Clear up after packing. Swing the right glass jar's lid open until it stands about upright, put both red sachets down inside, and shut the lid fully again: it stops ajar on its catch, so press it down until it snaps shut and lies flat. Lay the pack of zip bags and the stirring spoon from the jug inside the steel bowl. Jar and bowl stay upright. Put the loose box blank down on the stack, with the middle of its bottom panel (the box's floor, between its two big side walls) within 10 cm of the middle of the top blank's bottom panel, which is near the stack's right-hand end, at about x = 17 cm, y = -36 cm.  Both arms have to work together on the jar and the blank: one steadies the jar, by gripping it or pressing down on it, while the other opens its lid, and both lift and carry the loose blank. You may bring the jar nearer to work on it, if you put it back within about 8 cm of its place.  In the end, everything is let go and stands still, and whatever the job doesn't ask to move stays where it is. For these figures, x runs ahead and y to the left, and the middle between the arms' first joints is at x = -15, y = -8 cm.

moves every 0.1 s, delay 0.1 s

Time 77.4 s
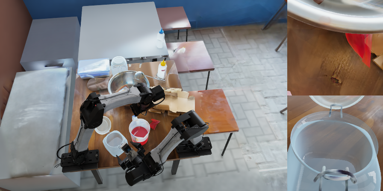C556 R474756338437536569571491570095 L496752395487594532584493554073

R495468497500502511500 L510494517511497497495
R497475500502502509500 L508495514509498498495
R499486503503502505500 L508496513509499498495
R499494502503502503500 L508496513508500498495
R499497501 L507497510507500499495
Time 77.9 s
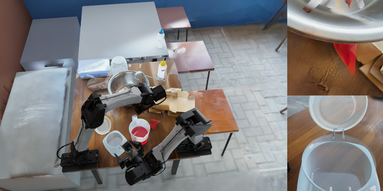C556 R473748338435531569572498569095 L498751398488592538582487556064

L505499507504500499495
L503499504503500500495
R499502499 L501499502501500500495
R500503499 L500499500500500500495
R500503499 L500500499499500500495
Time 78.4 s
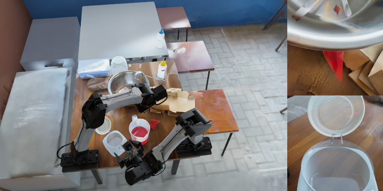C556 R473747338435529570573499568095 L500750401488590543581484556056

R500503499 L499501499499500500495
R500503500 L499501499499500500495
R500503500 L499501499499500500495
R500503500 L499501499499500500495
R500503500 L499501499499500500495
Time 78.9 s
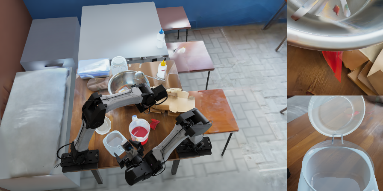C556 R473747338435529570573499568095 L500750401489589543581483556046

R500503500 L499501499499500500495
R500502500 L499501499499500500495
hold
hold
hold
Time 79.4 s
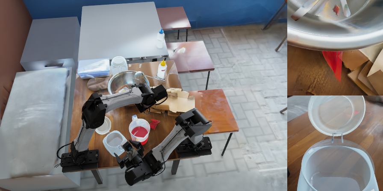C556 R473747338435529570573499568095 L500750401489590543581483556039

hold
L499510502500503500500
L498520505500505500500
L497531509500506500500
L499533516500506499500
L502531521502505497500
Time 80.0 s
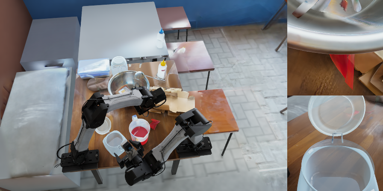C556 R473747338435529570573499568095 L498758401488590541583487554039

L504531522502504497500
L504529517502504498500
L505524514501503499500
L504518511501503499500
L503515511
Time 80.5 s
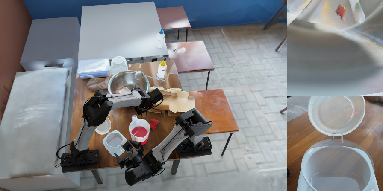C556 R473747338435529570573499568095 L497768406490590542584485552039

L501511508
L500508505
L500506502500501500495
L500505501500501501495
L499505501500501501492
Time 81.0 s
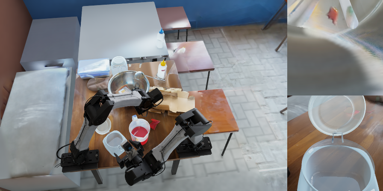C556 R473747338435529570573499568095 L499770409492590543584483551036

L499505501500501501492
L499504501500501501492
L499503501500501501492
L499502501500501500492
L499501501500500500492
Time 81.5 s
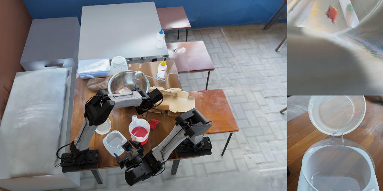C556 R473747338435529570573499568095 L499772409492590543585484550022

L499500500500500500492
L500498500500500500493
L500498500500500500494
L500499500500500500495
L500498500500500500495
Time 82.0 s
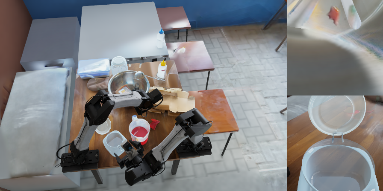C556 R473747338435529570573499568095 L498772409492590543585484550011

L500498500500500500495
L500499500500500500495
L500499500500500500495
L500499500500500500506
L503491496
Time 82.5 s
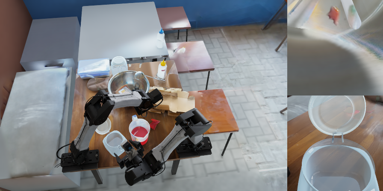C556 R473747338435529570573499568095 L498772409492590543585484550008

L506484492
L509472487
L513463485
L513455483
L510451483
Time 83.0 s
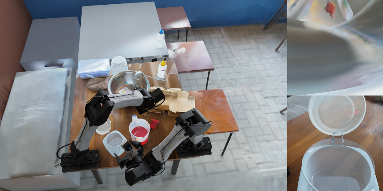C556 R473747338435529570573499568095 L500768407491590542586486549008

L504456487502497499500
L501462490502497499500
L498472493502497499500
L497478495502498499500
L498481497503498498500
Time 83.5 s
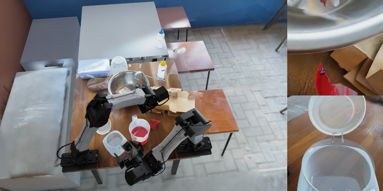C556 R473747338435529570573498568095 L503758402490591541586487549008

L500482499503498497500
L502481499504498496500
L502481500504499496500
L503482500504499496500
L502487501503499498500
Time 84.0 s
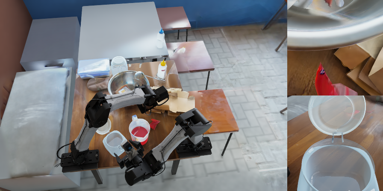C556 R473747338435529570573498568095 L503756402490591541585487550008

L501494501
hold
L499504500
L499505500
L500504500
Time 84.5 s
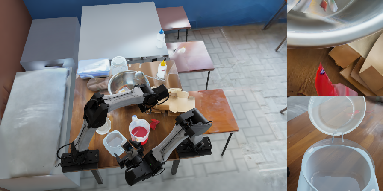C556 R473747338435529570573498568095 L503752402492590543585483551008

L500504500
L500504500
L500504500
L500504500
L500504500
L500504500
L500494493498504501500
L500484486497507501500
L498465471494515502500
L498445459491522501500
L488434446486531500500
L476431437482537500500
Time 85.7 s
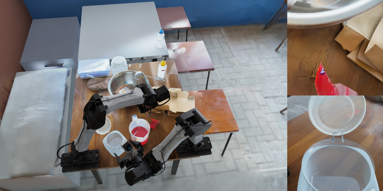C556 R473747338435529570573498568095 L503745395493592540591490540008

L457450431479542501500
L447470428477545501500
L438496429478543501500
L438510433480539499500
L441518438483534496500
